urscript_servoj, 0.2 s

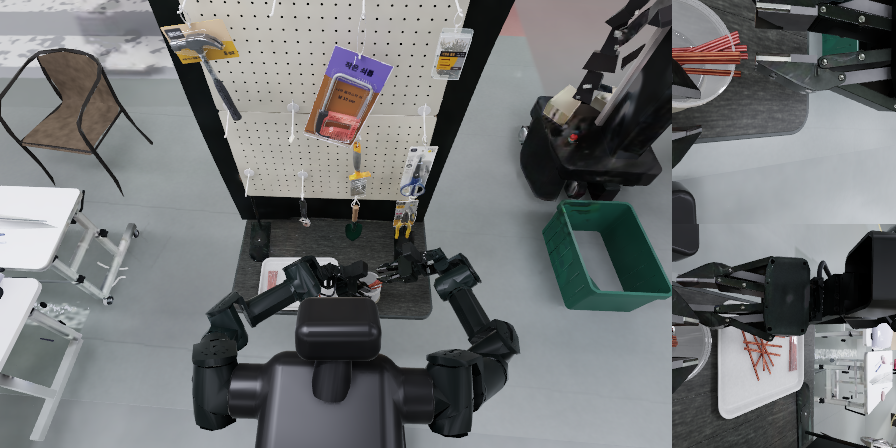R joints -26 -37 38 -71 -18 -3 71, 467 -145 161, 1 87 -50, 100 -1 1, 24. L joints -38 19 -66 -81 13 29 -43, 419 -93 105, -2 -70 -71, -100 2 1, 24. Camera -160 -28 1394, 56 3 -83, 3 -100 -2
servoj([-0.4533, -0.6439, 0.6590, -1.2316, -0.3115, -0.0576, 1.2329]) # right
rq_move(197) # right
servoj([-0.6555, 0.3239, -1.1555, -1.4062, 0.2219, 0.5047, -0.7561]) # left
rq_move(198) # left

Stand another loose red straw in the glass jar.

servoj([-0.4081, -0.6374, 0.5899, -1.1939, -0.4364, -0.1559, 1.2924]) # right
servoj([-0.6771, 0.3975, -1.1441, -1.5137, 0.2292, 0.5501, -0.7883]) # left
rq_move(197) # left
